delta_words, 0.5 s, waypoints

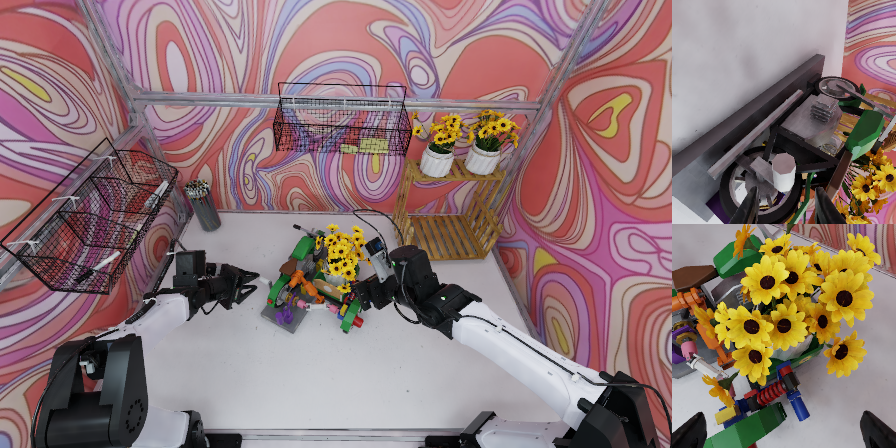R 98 619 414, -44 62 65, 82 0 57, 93. L -210 700 455, 61 55 57, 26 -82 51, 33. Camera 818, 2 72 70, 100 -2 0

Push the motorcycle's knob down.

R right 0 tipaway 0 open 1 L right 5 down 6 away 9 tipaway 0 close 1
